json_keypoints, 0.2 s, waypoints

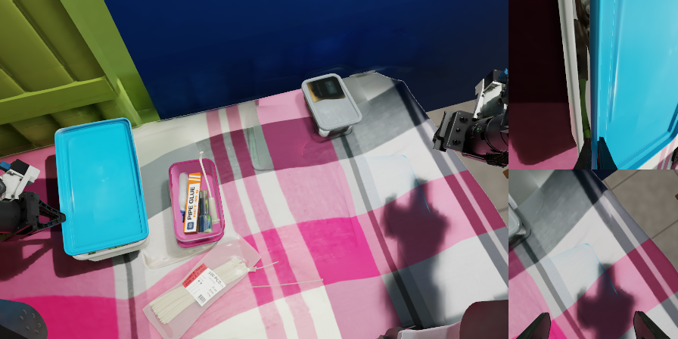R 327 -457 217, 34 -23 -91, -57 -82 -1, 70. L 438 329 101, 7 -50 -86, -3 -86 50, 6. Camera 151 -6 757, 39 -12 -91, -28 -96 0
{"right": {"points": [286.0, -429.6, 326.9, 352.2, -419.9, 217.6, 301.2, -493.7, 217.0]}, "left": {"points": [429.5, 389.2, 204.4, 437.2, 317.3, 107.7, 438.1, 340.2, 94.4]}}

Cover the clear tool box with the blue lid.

{"right": {"points": [286.0, -429.4, 326.8, 352.0, -419.6, 217.5, 301.1, -493.4, 216.9]}, "left": {"points": [427.3, 387.9, 197.4, 434.2, 319.6, 98.6, 434.8, 336.9, 88.6]}}
